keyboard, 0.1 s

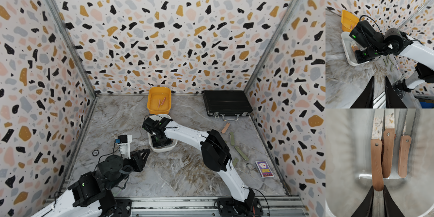R 2 824 433, 2 98 21, 97 -7 23, 20. L -65 621 290, 62 31 72, 67 -68 -29, 22. Camera 871, 1 76 65, 100 -1 0

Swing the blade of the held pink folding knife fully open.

R> f1 w1 x20 L> x1
